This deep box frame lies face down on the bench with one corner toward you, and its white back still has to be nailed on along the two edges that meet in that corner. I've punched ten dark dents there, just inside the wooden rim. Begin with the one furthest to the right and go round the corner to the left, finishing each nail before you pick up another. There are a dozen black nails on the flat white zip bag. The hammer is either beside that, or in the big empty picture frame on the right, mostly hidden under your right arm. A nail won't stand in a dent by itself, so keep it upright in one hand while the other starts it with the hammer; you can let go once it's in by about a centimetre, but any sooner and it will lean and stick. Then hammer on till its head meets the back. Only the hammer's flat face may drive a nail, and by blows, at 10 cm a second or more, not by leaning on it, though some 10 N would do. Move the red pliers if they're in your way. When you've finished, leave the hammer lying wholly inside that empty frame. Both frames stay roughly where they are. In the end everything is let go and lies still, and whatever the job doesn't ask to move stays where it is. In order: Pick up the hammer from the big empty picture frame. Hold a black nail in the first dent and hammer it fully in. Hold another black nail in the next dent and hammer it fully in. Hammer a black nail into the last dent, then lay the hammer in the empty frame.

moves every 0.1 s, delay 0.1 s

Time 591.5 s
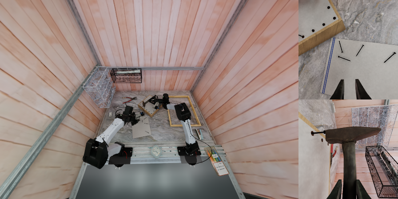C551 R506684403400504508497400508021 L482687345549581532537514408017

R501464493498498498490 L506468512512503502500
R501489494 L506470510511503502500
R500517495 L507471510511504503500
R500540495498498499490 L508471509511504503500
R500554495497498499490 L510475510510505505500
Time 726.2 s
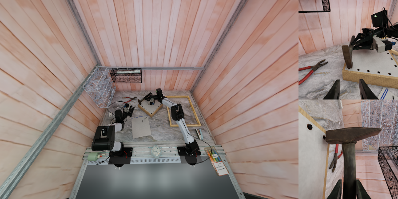C551 R492688414401515502485402511021 L464676377551513585586499449029

R501570500497501498490
R502547500494502495490
R503524499491504493490
R504503500489505491490
R504482499490505491490
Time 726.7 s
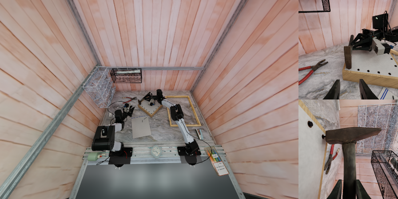C551 R491688414401511500489401506021 L464676377551513585586499449029

R505462500491505491490
R504441499495504493490
R504457499498503496490
R503478497
R503505496
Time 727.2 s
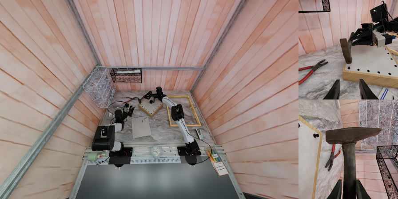C551 R492681415402518502482403514021 L464676377551513585586499449029

R502527497
R502534499
R501535501503501501490
R500543501503500501490
R500557500
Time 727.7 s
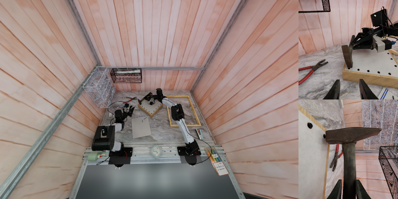C551 R492687415402518502483402512021 L464676377551513585586499449029

R501571499497501498490
R502571500495503495490
R503548499492504493490
R504525499489505491490
R504504498488505490490
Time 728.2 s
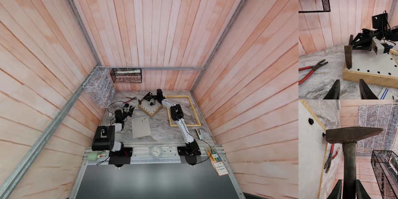C551 R491687415401510500490401503021 L464676377551513585586499449029

R504483498488505490490
R504462498491505492490
R503440497495503494490
R502456497498502497490
R501474496
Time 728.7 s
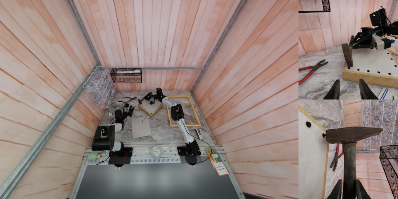C551 R492683416402520502481403515021 L464676377551513585586499449029

R502504495
R501527495
R500535497
R499534499504501501490
R499540500504500501490
